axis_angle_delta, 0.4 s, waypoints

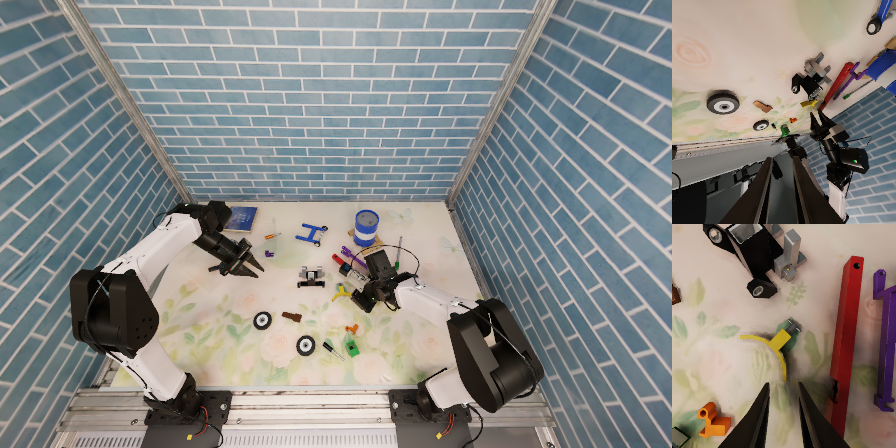R 286 -133 37, 28 41 -87, 81 -59 -1, 29. L 304 157 159, -15 -63 -76, 65 -64 40, 21. Camera -53 -58 801, 64 -1 -77, -1 -100 1

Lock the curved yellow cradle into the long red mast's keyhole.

right position: 0.8 0.8 -2.3; rotation: -0.28 -0.84 -0.46 0.9; gripper: 2.8
left position: 0.0 0.0 0.0; gripper: 2.1
